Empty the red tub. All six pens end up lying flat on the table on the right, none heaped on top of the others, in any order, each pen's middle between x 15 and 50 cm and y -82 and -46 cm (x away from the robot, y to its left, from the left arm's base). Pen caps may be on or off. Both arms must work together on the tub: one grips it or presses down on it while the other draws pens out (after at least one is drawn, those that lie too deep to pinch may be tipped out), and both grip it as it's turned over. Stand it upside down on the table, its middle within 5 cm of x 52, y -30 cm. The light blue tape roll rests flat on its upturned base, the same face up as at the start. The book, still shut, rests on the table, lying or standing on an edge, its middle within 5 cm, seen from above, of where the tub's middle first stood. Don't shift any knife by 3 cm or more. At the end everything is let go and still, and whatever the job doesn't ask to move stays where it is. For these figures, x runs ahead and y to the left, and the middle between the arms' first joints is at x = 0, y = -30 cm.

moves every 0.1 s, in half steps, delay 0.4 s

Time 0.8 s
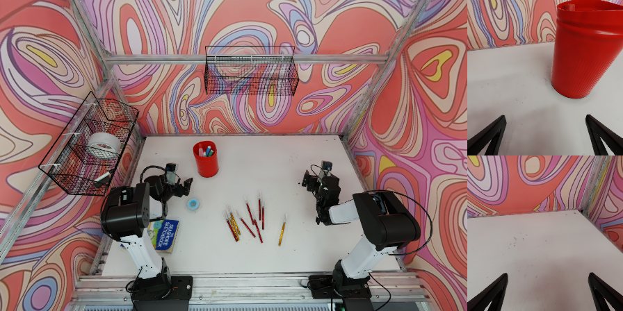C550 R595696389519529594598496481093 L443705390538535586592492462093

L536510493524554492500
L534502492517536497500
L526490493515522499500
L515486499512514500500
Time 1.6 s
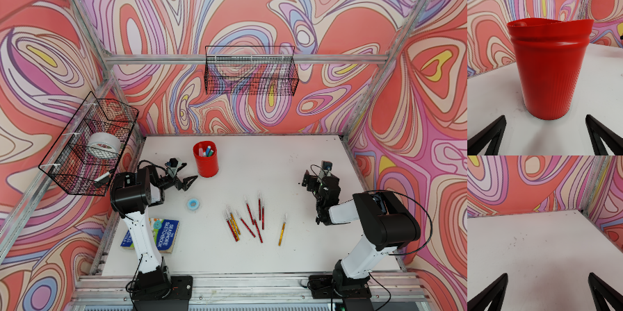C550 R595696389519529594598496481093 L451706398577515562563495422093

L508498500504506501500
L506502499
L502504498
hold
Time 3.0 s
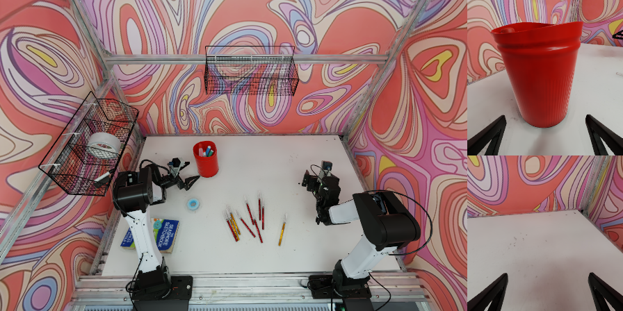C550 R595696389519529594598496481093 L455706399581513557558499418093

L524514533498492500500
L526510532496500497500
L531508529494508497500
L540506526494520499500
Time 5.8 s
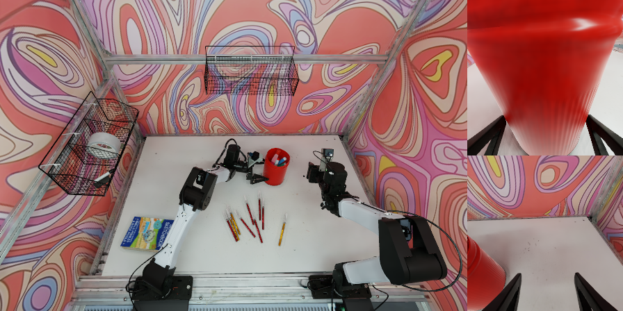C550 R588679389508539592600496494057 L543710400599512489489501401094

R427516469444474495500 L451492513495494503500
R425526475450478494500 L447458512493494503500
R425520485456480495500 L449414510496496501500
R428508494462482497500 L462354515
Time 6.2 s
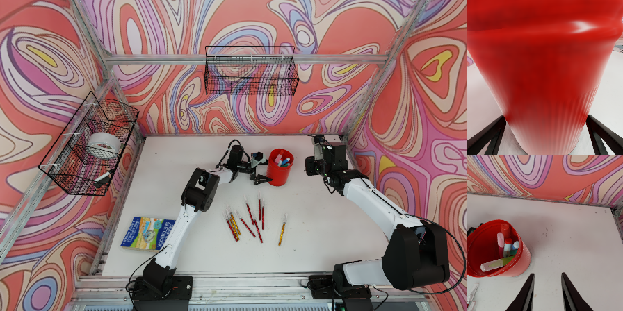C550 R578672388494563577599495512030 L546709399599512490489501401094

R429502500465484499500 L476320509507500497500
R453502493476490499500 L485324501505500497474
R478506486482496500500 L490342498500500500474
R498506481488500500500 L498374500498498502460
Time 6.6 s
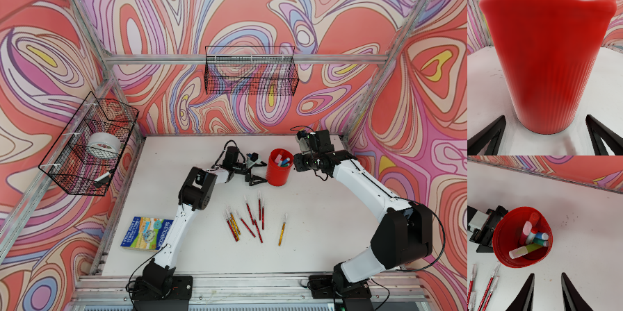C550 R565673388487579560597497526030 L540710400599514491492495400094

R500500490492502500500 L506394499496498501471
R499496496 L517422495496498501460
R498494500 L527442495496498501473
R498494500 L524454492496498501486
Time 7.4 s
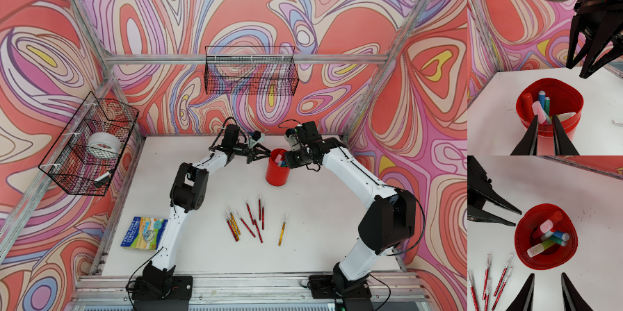C550 R558674387484586549595500531030 L542679401599512490490500400015

L495474507498494502500
L495474505
L495472503
L498472502
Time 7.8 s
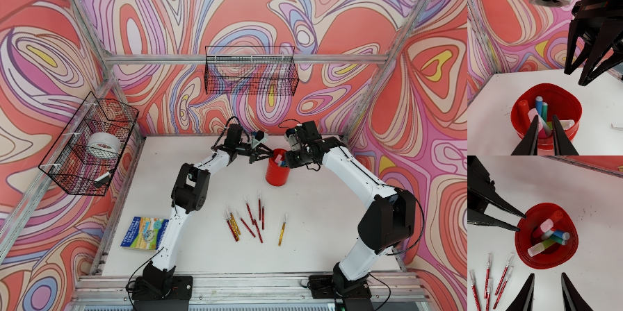C550 R558674387484586548595500531030 L544678400599513489490499401015

L498474500
L500486500
hold
L500506500
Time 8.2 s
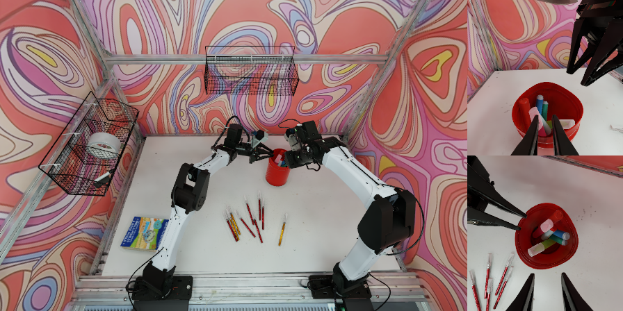C550 R558674387484586548595500531030 L544678400599514491491497400015

L500506500
L500506500
L500506500
L500506500
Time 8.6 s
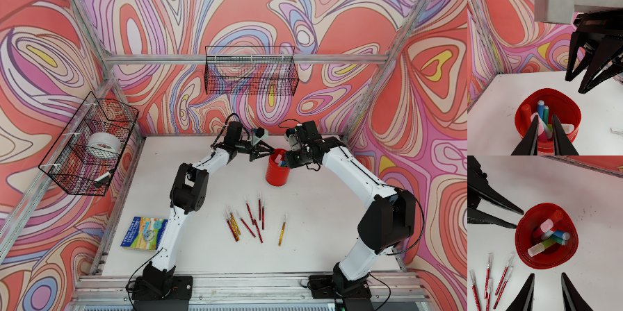C550 R558674387484586548595500531030 L544674400599513492492499400015

L500506500
L500506500
L500506500
L500506500
R501502515493522507500 L505508483
R505504525485544515500 L509512465
R506508534477564522500 L509514453
R511518527469574522500 L515502446
R507524526465580524500 L516484462507500495500
R503528525463584521500 L512476480509498496500
R495534526463586521500 L505492495507498495500
R493538523461586521500 L500514498
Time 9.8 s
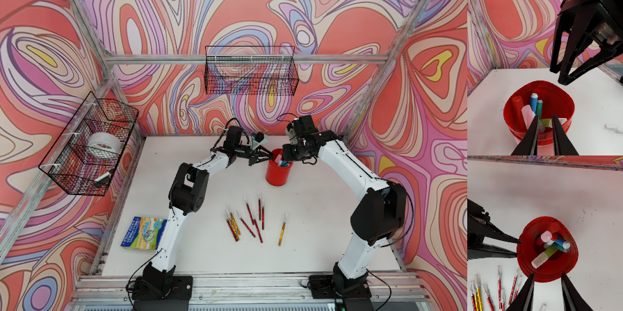C550 R556673393485587547599510514030 L543679396598515491492494400015

R496536507467566514500 L501526496
R503530494472546507500 L500534498
R511524476478528500500 L500536498
R513516476484516497500 L500540498
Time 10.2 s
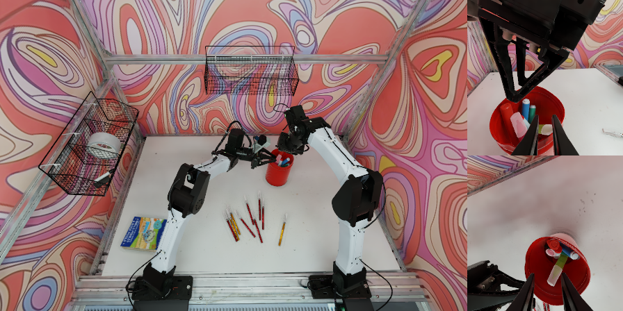C550 R554674403488591540594524474030 L545678393599514491491497400015

R511516478487510495500 L500540498
R509514483491506494500 L500540498
R509512487493504495500 L502538498
R509514487493502495500 L500540498495498503500
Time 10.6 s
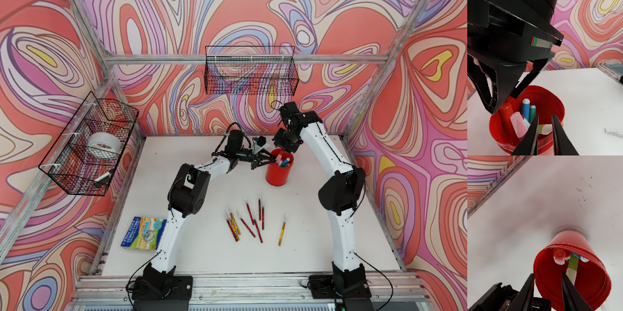C550 R552677406490593534584526452030 L545678392599512491491500400015

R508514489493502495500 L500540498495498505500
R506512491495500495500 L500540498495498505500
R505510495497500495500 L502534498495500503500
R503508496 L502530498
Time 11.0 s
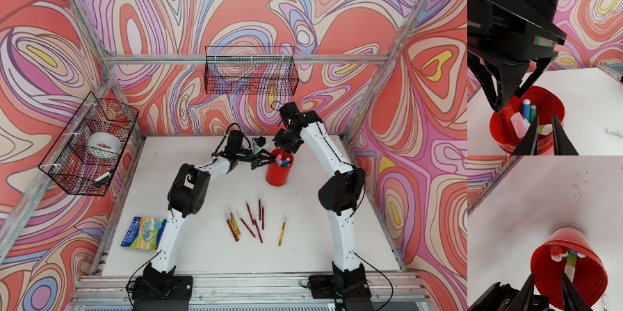C550 R552677405491594532582526449030 L545678392599512492492501400015

R502508498 L502528498
R502504500 L500528498493500505500
L500528498493500505500
L500528498491500504500
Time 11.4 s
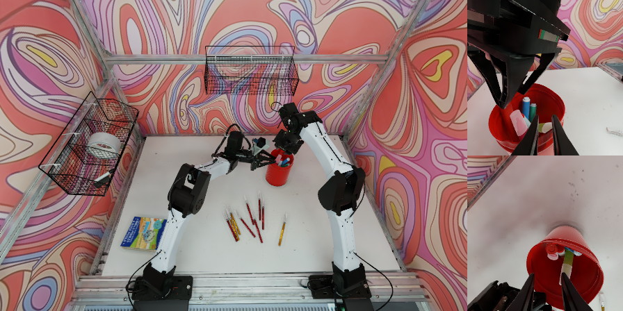C550 R553677404493595531582523448030 L545679392599512492492501400015

L500526498491500504500
L500526498491500504500
L501526496491500506500
L501524496491500506500
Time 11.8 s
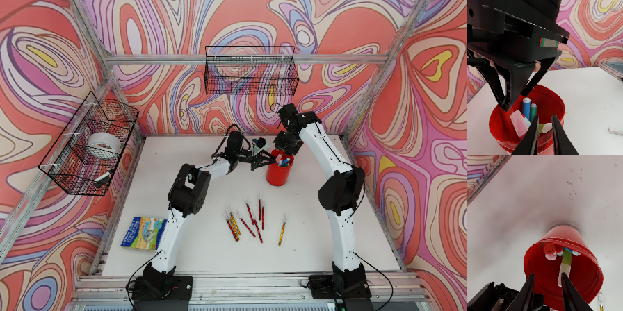C550 R553678403493595530582522448030 L545679392599511492492502400015

L501522496491500504500
L501522496491500504500
L501522496491500504500
L500522498491500504500
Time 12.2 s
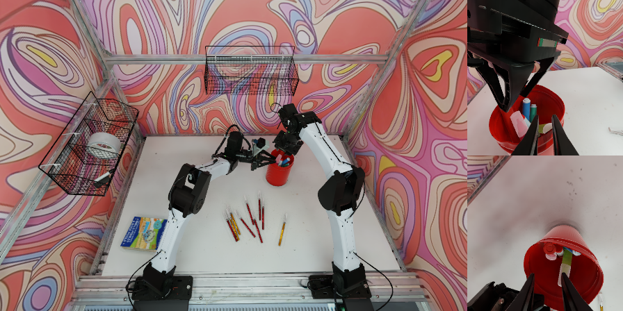C550 R553678403493595530582522448030 L545679392599511492491503400015

L500522498491500504500
L501522496491500504500
L501522496491500504500
L501522496491500504500
L500522498491500504500
L500522498491500504500
R499518504 L500530498491500504500
R498536508 L501538496491500504500
R500552508 L500544498491500504500
R500546510500498500500 L498552498491498506500
R498530512 L498560498488498508500
R497520514506498501500 L498568498486498507500
R499516506 L498566498486496509500
R499504504 L498566498484496511500
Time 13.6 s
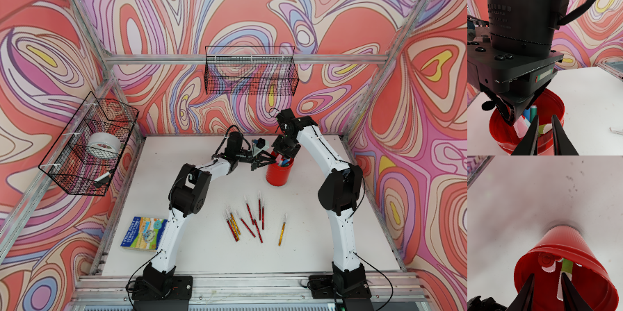C550 R553686403494596527583520447030 L545679392599510491490505401015

R500496500504500501495 L498566498481496513500
R500494498502500500495 L498566498481496513500
R501494496502500500494 L498566498481496513500
R503494496502500500494 L498566498481496513500
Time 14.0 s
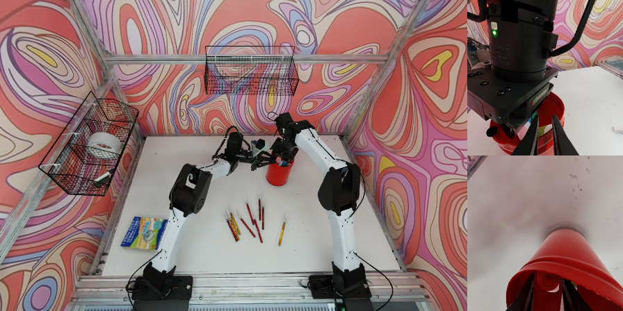C550 R553691405494596528583520448030 L545679392599508490490508401015

R501492496502500500494 L496566497481496513500
R499492496502498502494 L496566497481496513500
R498492498502498502494 L498566498481496513500
R498492498500500502495 L498566498481496513500
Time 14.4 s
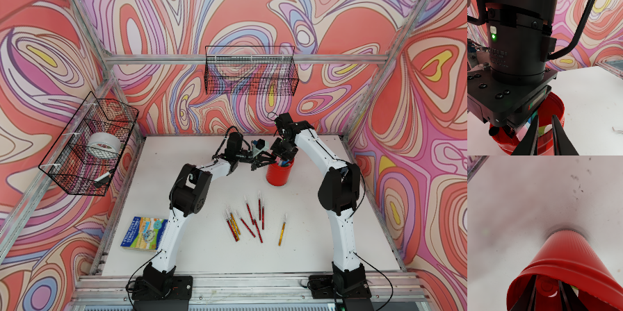C550 R553691405494596529583521448023 L545679392599508490490508401015

R498492498500500502495 L498566498481496513500
R499466494500500502507 L496566497481496513500
R498442491 L498566498481496513500
R499414485506492499500 L498566498481496513500
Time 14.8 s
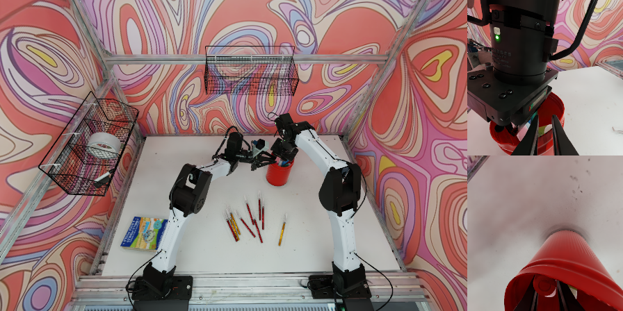C550 R553691405494595529583521449020 L545679392599508490490508401015

R502406482511482494500 L498566498481496513500
R506410471516470489500 L498566498481496513500
R509396467523462486500 L498566498481496513500
R507386465530456483500 L498566498481496513500
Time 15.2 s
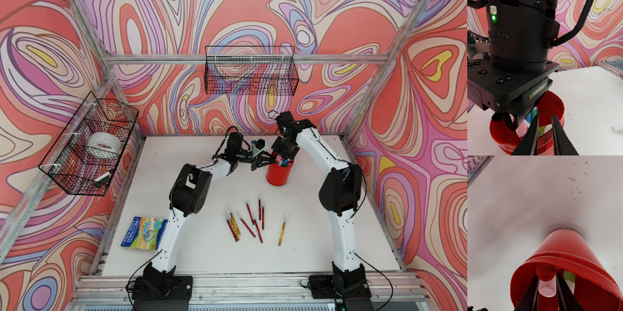C550 R553686405494595530583521449020 L545679392599508490490508401015

R506388471534454480500 L496566497481496513500
R507398475535452478500 L498566498481496513500
R506406481533452478500 L498566498481496513500
R507406483535452476500 L496544497481496513500
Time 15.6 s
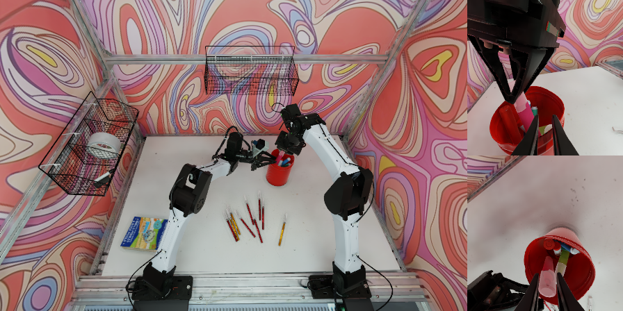C550 R554673401492593536590522462020 L545679392599508490490508401015

R505402483535452476500 L498522498481496513500
R504430489526464483500 L498522498481496513500
R500458500518478489500 L496524497481496513500
R496482507509488494500 L496524497484494511500
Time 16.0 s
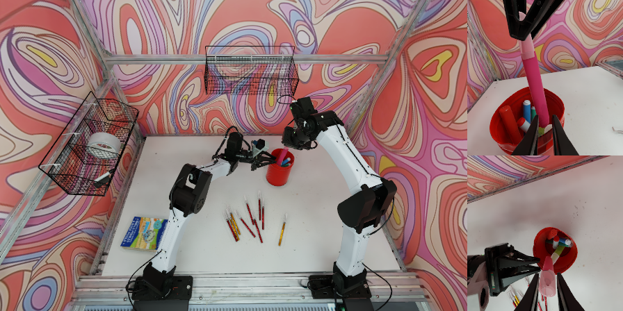C550 R555656395489587548597520487020 L545679392599508490490508401015

R496494511507494497500 L496524497486494509500
R496494511 L496524497486494509500
R496496511 L496524497486494509500
R496496509 L496524497486494509500
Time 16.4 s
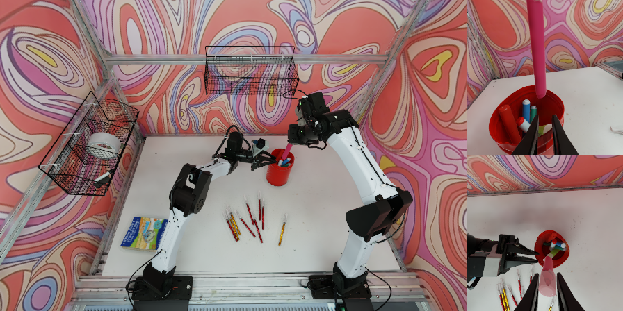C550 R556647392486582556599513506020 L545679392599509490489506401015

R496498507 L496524497486494509500
R497500506 L496524497486494509500
L496524497486494509500
L496524497486494509500
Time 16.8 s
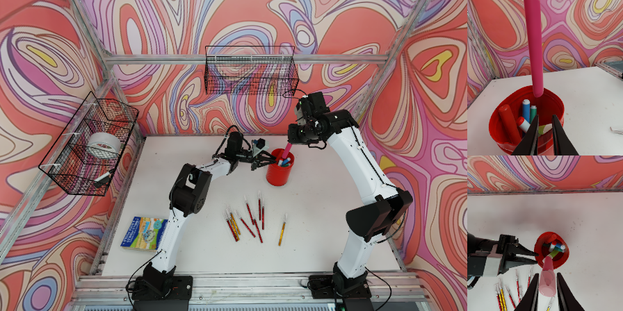C550 R556646393486581557599512508020 L545679392599509490489506401015

L496524497486494509500
L496524497486494509500
L496524497486494509500
L496522497486494509500
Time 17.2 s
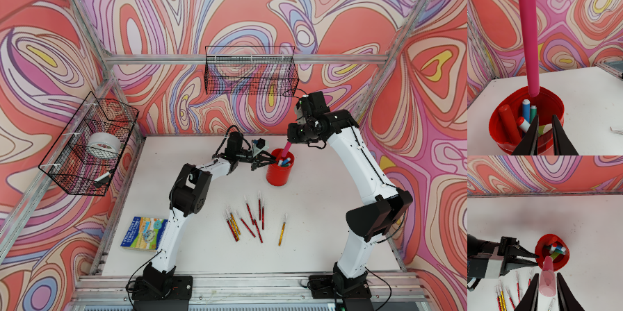C550 R556646394486580558599512508020 L545679392599509490489506401015

R548508483486504497500 L498524498486496509500
R596512466472506497500 L498524498486496509500
R637518447462508495500 L496524497486494509500
R655520437456508493500 L498522498486494509500
R641540426450504494500 L496524497486494509500
R623554422448498496500 L496522497486496509500
R613578424449498498500 L496524497486494509500
R608590427451496501500 L496522497486494509500
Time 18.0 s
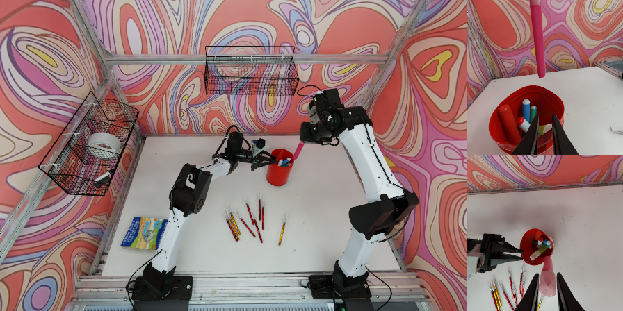C550 R571646391491585552599510501020 L545679392599509490489506401015

R601604430455496501500 L496524497486494509500
R597602433461496502500 L496524497486494509500
R596602439465498501500 L496524497486494509500
R596594448471498500500 L496524497486496509500
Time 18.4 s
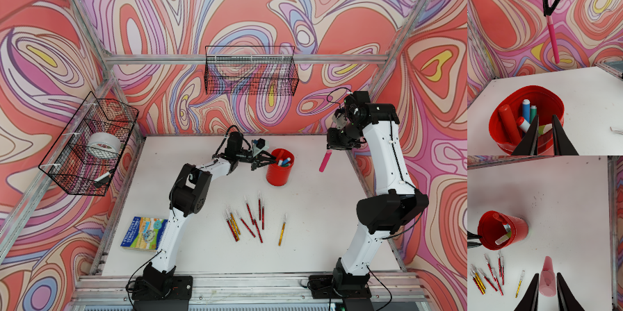C550 R594653384497594533600506493020 L545679392599509490489506401015

R601592453472498499500 L496524497486496509500
R603600453470500498500 L498522498486494509500
R581602461472498499500 L496524497486494509500
R556598466476498499500 L496524497486494509500
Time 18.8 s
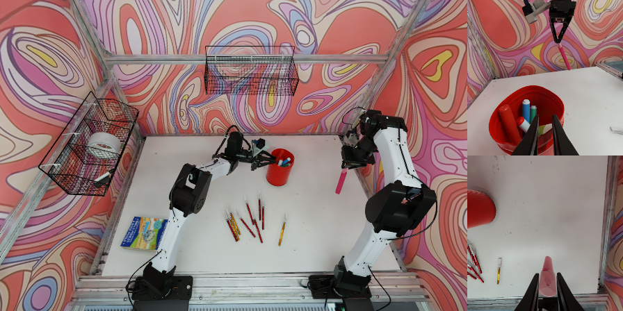C550 R612670374497599512599504489020 L545679392599509490489506401015

R526582493485496501500 L496524497486494509500
R509572518491496502500 L496524497486496509500
R502576539493496503500 L496522497486494509500
R497584546493498503500 L498524498486494509500
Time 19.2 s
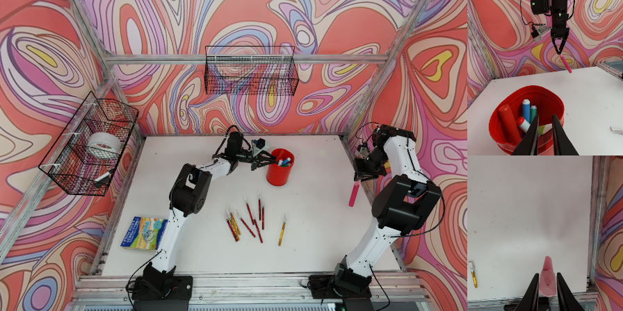C550 R628685369499600501599501486020 L545679392599509490489506401014

R493590544493498503500 L496524497486494509500
R493598535493500505500 L496524497486494509500
R493604523493502505500 L496524497486496509500
R495608515493504505500 L496524497486494509500
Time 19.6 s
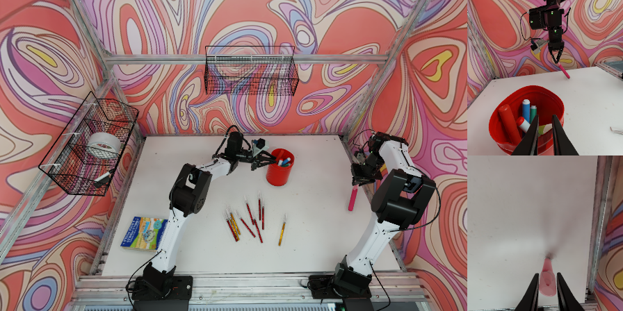C550 R631697373500600498599500487020 L545679392599509490489506401014

R494580501493504505500 L496522497486494509500
R493548495493504505500 L498522498486496509500
R494522489493504505515 L496524497486496509500
R493512486493504505515 L496524497486494509500
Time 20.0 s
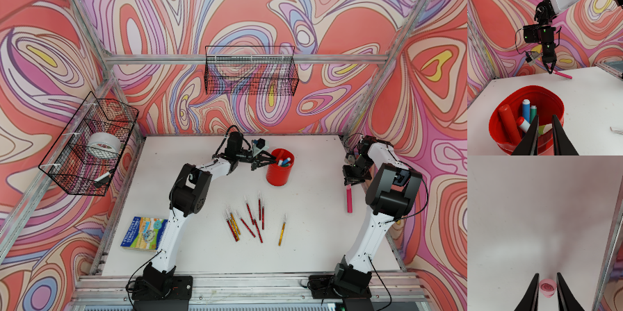C550 R631710381500600498599500490020 L545679392599509490489506401014

R491512482493504505510 L496524497486494509500
R490512480491504506500 L496524497486496509500
R490512480491502504500 L496524497486494509500
R493508482491502504500 L496524497486494509500
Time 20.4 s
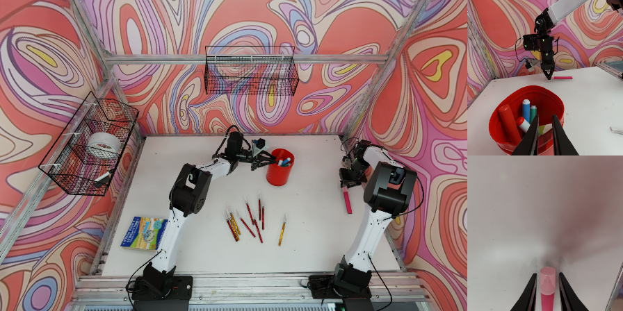C550 R631717382500600499599500489029 L545679392599509490489506401014

R493484484493500503500 L496524497486494509500
R496460489495500503500 L496524497486496509500
R499436496 L496522497486496509500
R501416504 L496522497486494509500
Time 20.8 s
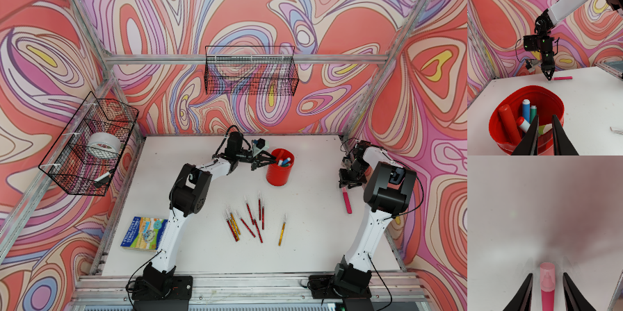C550 R631718382500600498599500488034 L545679392599509490489506401014

R475426513520486510508 L498524498486494509500
R444440514537472521508 L496524497486494509500
R421448517551460530512 L496512497486496509500
R411446536563452533509 L496502497486494509500
